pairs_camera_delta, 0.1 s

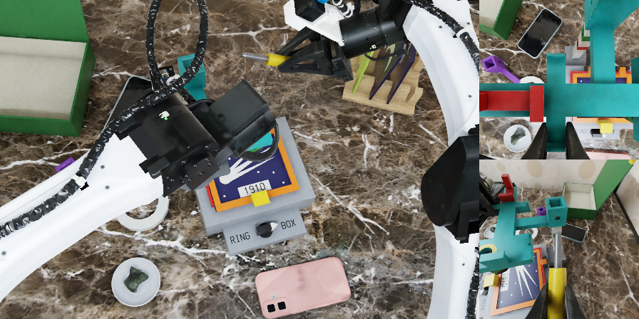R 68 -149 754, -89 24 40, -7 -92 40, 17. L -81 -4 706, -17 -4 99, 96 -25 15, 18. Camera 850, 4 -40 -92

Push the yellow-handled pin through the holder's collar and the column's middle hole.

R: rotation rx=+0.0 ry=-0.1 rz=+0.0 grip=-17 | L: position x=+0 y=+4 z=+5 rotation rx=+0.2 ry=+0.1 rz=-0.2 grip=-18
